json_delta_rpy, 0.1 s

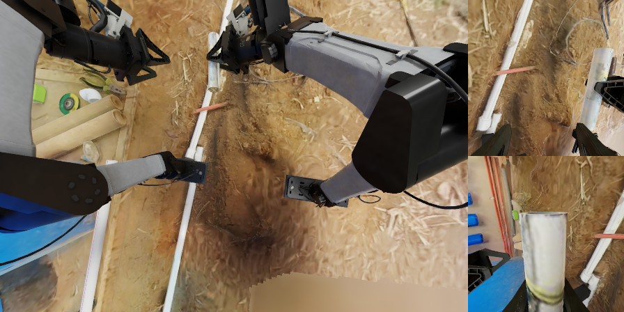R 334 137 242, 1 88 -48, 6 -48 -87, 30. L 275 269 282, 34 -44 -83, 28 -80 54, 68. Camera 49 7 649, 5 8 -100, 15 -99 -7

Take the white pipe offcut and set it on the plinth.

{"right": {"grip": 0.00}, "left": {"position": {"x": -5.6, "y": -11.7, "z": 1.9}, "rotation": {"roll": -1.9, "pitch": -0.7, "yaw": -1.1}}}
